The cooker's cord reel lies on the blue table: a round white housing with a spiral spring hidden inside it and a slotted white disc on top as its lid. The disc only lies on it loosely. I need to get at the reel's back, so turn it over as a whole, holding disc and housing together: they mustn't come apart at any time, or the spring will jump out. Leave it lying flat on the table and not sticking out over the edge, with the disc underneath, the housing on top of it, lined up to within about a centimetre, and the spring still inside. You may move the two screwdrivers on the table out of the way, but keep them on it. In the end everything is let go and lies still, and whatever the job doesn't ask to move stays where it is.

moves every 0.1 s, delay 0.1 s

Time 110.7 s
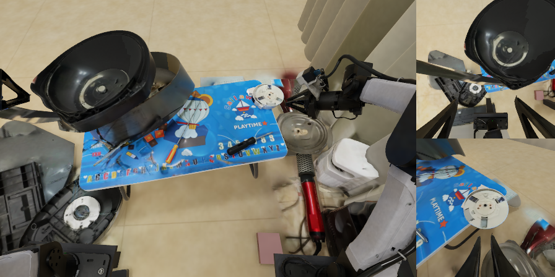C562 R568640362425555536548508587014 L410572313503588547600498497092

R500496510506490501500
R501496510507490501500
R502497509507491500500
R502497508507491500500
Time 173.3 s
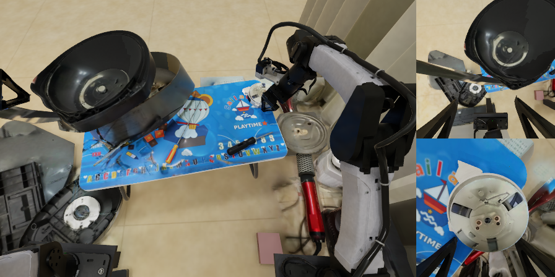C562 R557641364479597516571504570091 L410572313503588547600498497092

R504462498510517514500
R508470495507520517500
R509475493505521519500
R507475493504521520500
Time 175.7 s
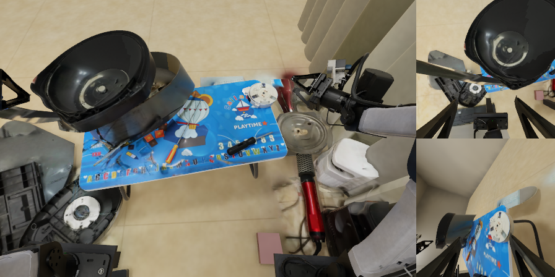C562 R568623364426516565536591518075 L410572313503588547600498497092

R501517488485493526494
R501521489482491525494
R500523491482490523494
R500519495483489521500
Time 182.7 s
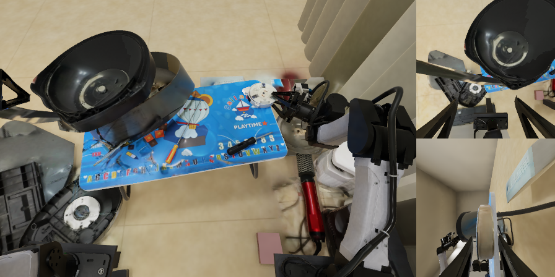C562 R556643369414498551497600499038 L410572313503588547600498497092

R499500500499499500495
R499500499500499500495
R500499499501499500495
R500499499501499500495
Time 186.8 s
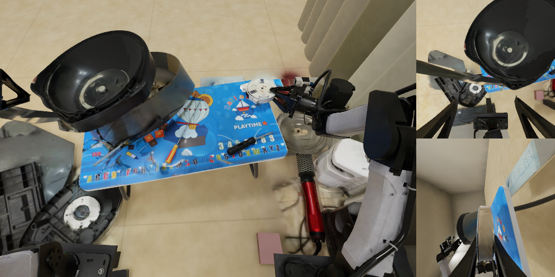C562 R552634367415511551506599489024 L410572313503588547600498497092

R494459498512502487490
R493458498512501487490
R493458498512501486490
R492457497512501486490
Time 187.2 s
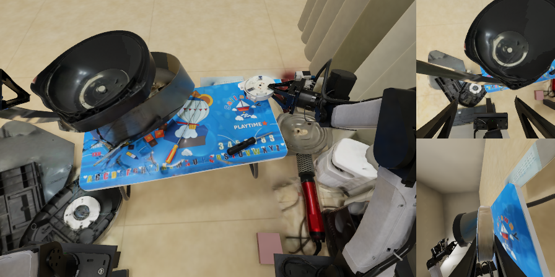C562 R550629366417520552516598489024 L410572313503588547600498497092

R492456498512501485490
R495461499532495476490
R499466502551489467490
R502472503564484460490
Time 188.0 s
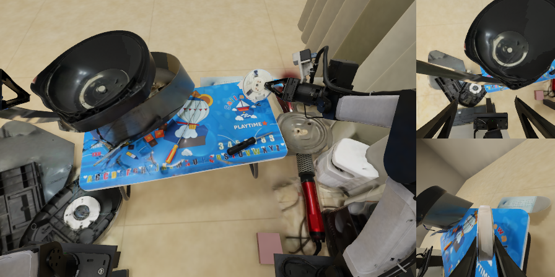C562 R548624366420528553558559556023 L410572313503588547600498497092

R501474499574477453490
R501474500575477453490
R501473500575477453490
R500472500575477453490
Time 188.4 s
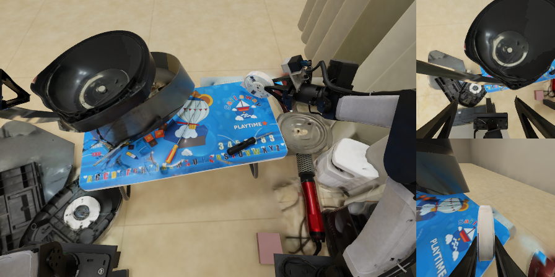C562 R548623367421530554547474584023 L410572313503588547600498497092

R500472500575477453490
R500472500575477453490
R500472499575477453490
R491485498556483466490
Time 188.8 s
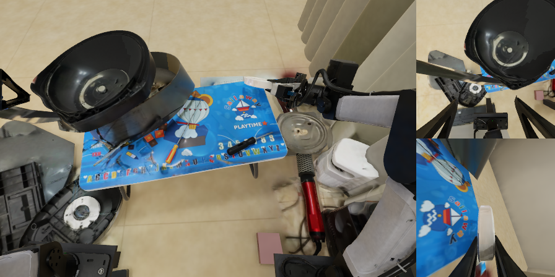C562 R548623367422530555503414552023 L410572313503588547600498497092

R483497496536489479490
R483502494518494490490
R485512493507497496490
R489517495503500498490
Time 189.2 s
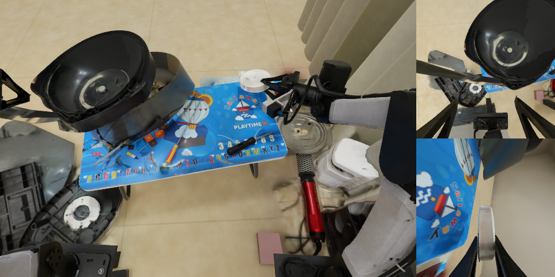C562 R542622366422526556483404521023 L410572313503588547600498497092

R490524494
R490524494
R494516495
R498511497
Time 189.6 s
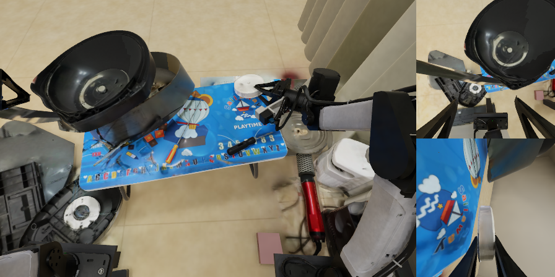C562 R539629365422527557481404520023 L410572313503588547600498497092

R500509497
R500511497
R499512496497500502490
R499512496497500502490
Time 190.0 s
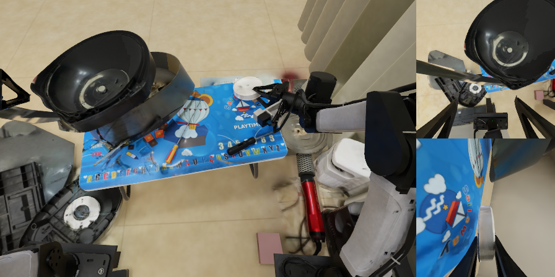C562 R539631366423527557481404519023 L410572313503588547600498497092

R499511496497500501490
R498509495497500501490
R499505496
R499502496
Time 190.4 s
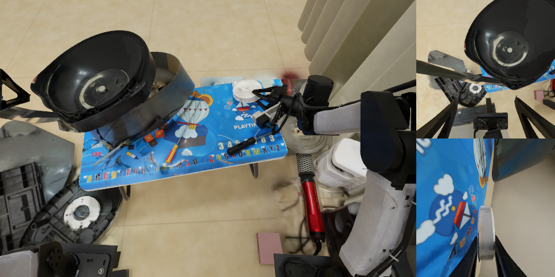C562 R538634366423527557481404520023 L410572313503588547600498497092

R500501496
R500501496
R499501496
R500501496
R500501496
R500501496
R500501496
R500501496
R500500497
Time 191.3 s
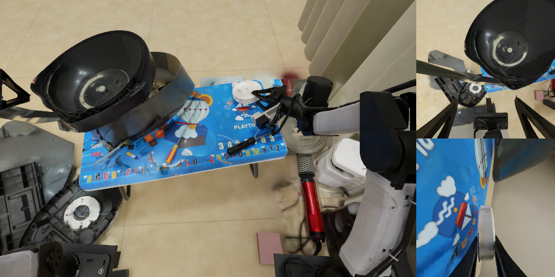C562 R538635365423528557481404521023 L410572313503588547600498497092

R500498499
R500498500
R500497500
R500497500
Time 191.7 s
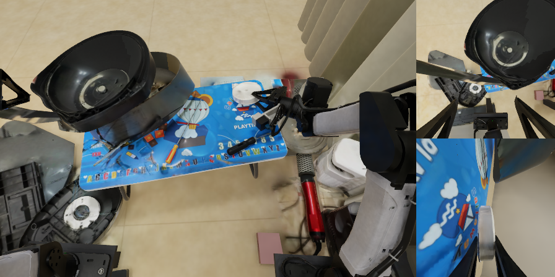C562 R538635365423528557482404523023 L410572313503588547600498497092

R500497500
R500497500
R500497500
R500497500
R500497500
R499498500
R500499500
R500499500501499500516
R499499500501499500516
R500499500501499500510
hold
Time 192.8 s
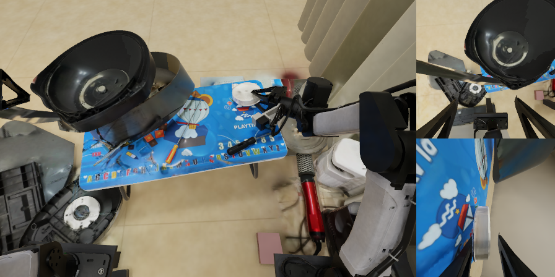C562 R538635365422528557482404522038 L410572313503588547600498497092

hold
hold
R501499501495503497500
R501498501490507494500
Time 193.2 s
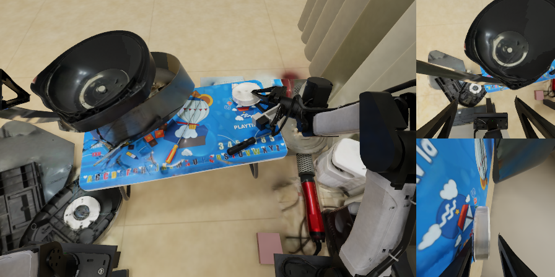C562 R538636364422528556482404524038 L410572313503588547600498497092

R501491504488510491500
R501480509490512489500
R505480508494511490500
R510479506498510491500
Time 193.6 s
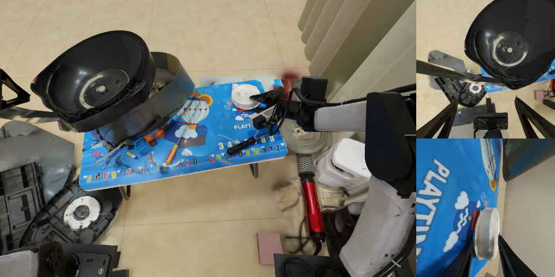C562 R538639361429547553478414546038 L410572313503588547600498497092

R516480499501507494500
R518482493502505496500
R522472482499506498500
R526461476494508500500
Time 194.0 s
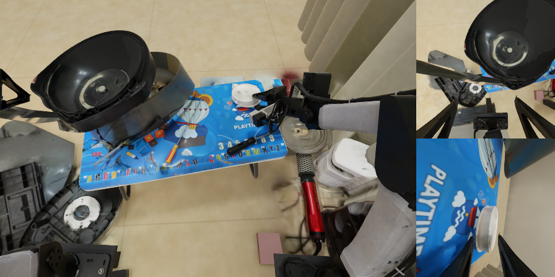C562 R540636358433551554477417550038 L410572313503588547600498497092

R530445478494510501500
R529438481494512501500
R521461488495509501500
R514484497498507500500
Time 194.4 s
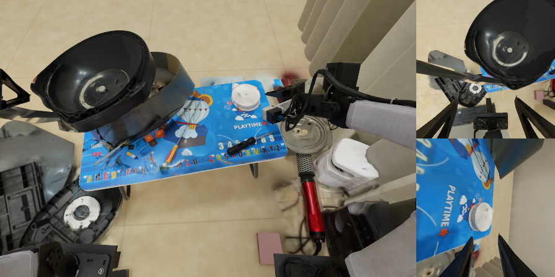C562 R546619350436554555482421558038 L410572313503588547600498497092

R510502502498505499500
R509507502497504499500
R508509502496503499500
R508508501497503499500
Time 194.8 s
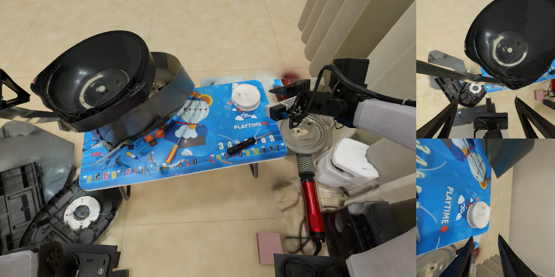C562 R547619350437555555483421559038 L410572313503588547600498497092

R508508502497503499500
R508507502497503499500
R508507502497503499500
R508507502497503499500
R508507502497503499500
R508507502498503499500
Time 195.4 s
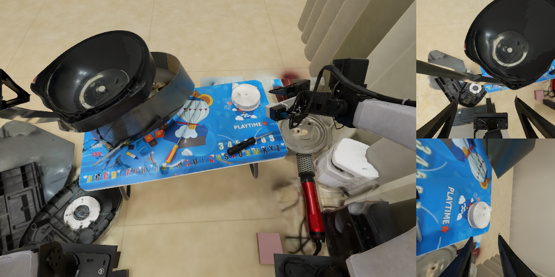C562 R547619350437555555483422560038 L410572313503588547600498497092

R507505503499503499500
R505502502
R503501502
R503501502
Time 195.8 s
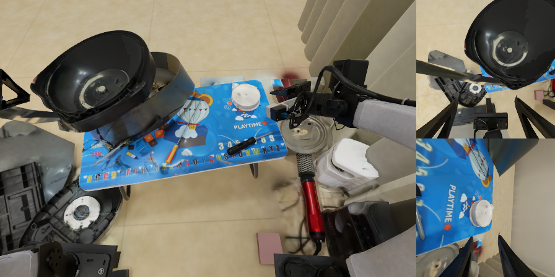C562 R548621350438556555484423561038 L410572313503588547600498497092

R503501502
R503501502
R503501502
R503501502
R502500501
hold
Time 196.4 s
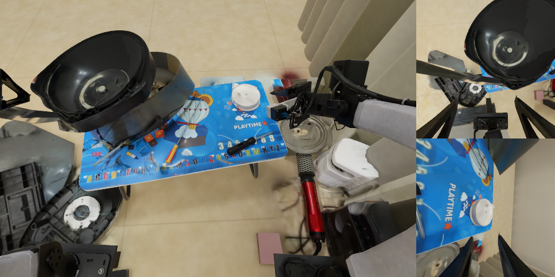C562 R549621350439557555484423562038 L410572313503588547600498497092

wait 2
R499497501494504502500
R499495501487509504500
R498491503484513505507
R497488505483515506507
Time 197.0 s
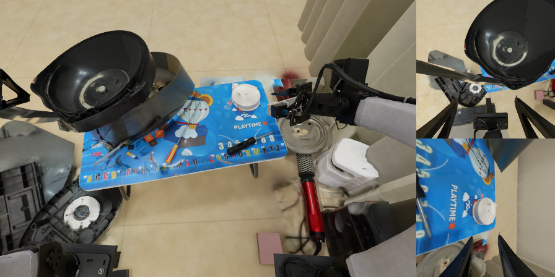C562 R550621350441560553490429569039 L410572313503588547600498497092

R495489505483516506508
R491489505483516506505
R489490505483516505506
R489491505482517505500
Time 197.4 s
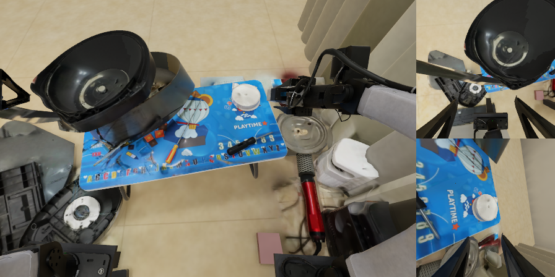C562 R551619351447568550508445583050 L410572313503588547600498497092

R489493506482518505506
R489493507483518504500
R488494507483519504506
R488494507484519504500
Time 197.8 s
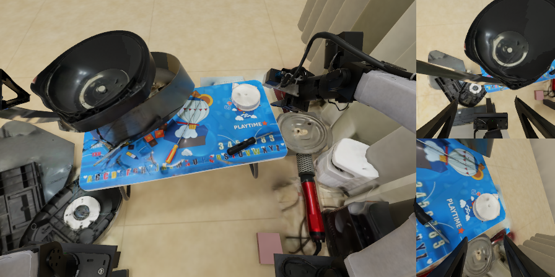C562 R549617352452575546524461589057 L410572313503588547600498497092

R487494507484520503506
R487495507484520503500
R486495508485521502506
R487496507486521502500
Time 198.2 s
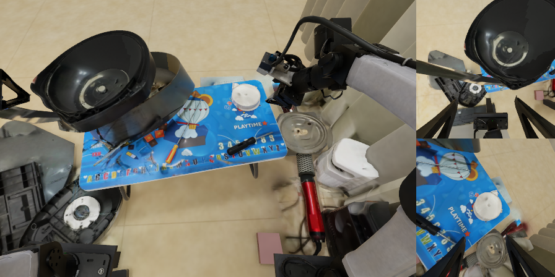C562 R547616354459581541543478588064 L410572313503588547600498497092

R487496507486522501506
R487497507486522501505
R487497508488523500507
R487499507488523500500
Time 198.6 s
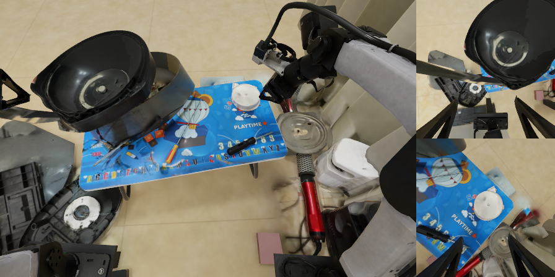C562 R545616356466587536562492578072 L410572313503588547600498497092

R488499506489524499506
R488500507489524499500
R489501506490524498506
R489502506491524498505
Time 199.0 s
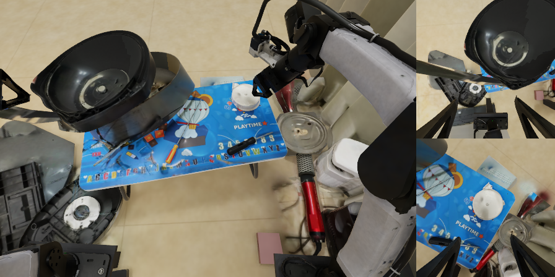C562 R542617358476593530580502560081 L410572313503588547600498497092

R490504505492525497507
R490504505493525497505
R491507504494525496506
R492509503495524496500
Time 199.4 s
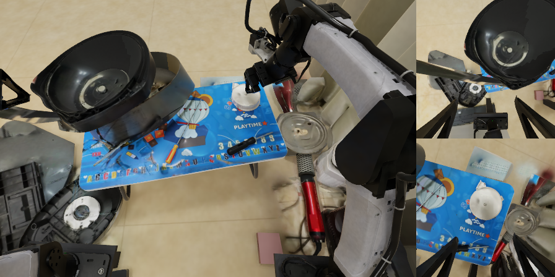C562 R541618359484595525591504540088 L410572313503588547600498497092

R494518503497517496500
R495524502499510497500
R495525501499504498500
R495522495497501498500
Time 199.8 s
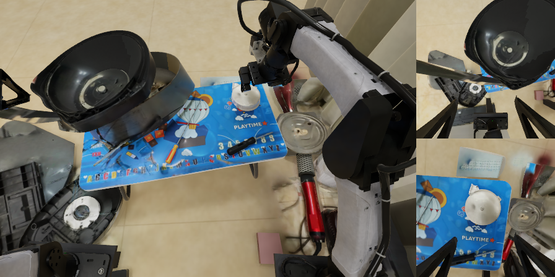C562 R540624361491596526597504523091 L410572313503588547600498497092

R494519495498499498500
R494519495498498498500
R494520494498498498500
R494517495498498498500
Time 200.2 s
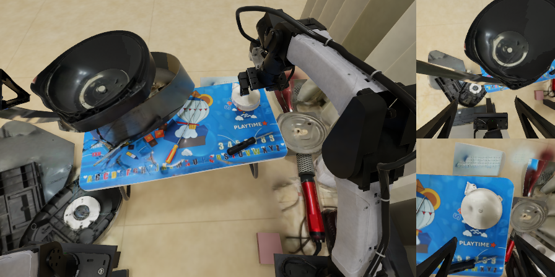C562 R540629362491596526598504522091 L410572313503588547600498497092

R494516494498498498500
R494515495498498498500
R494517494498498498500
R494516494498498498500
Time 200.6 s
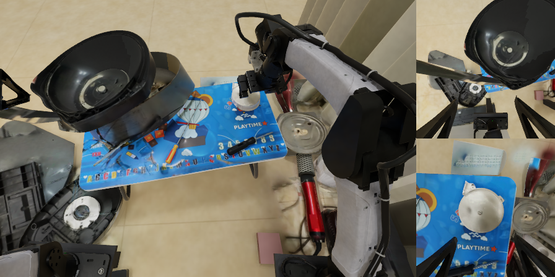C562 R540631362491596526598504522091 L410572313503588547600498497092

R494514493497498498500
R494510494498498498500
R494509494498498498500
R494508494498498498500
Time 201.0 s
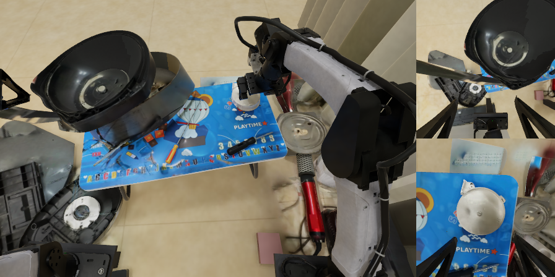C562 R540633362491596526598504521091 L410572313503588547600498497092

R494508494498498498500
R494508494498498498500
R494508494498498498500
R494508494498497498500
R494508494498497498500
R495507494498498498500
R496506495498498498500
R496506495498498498500
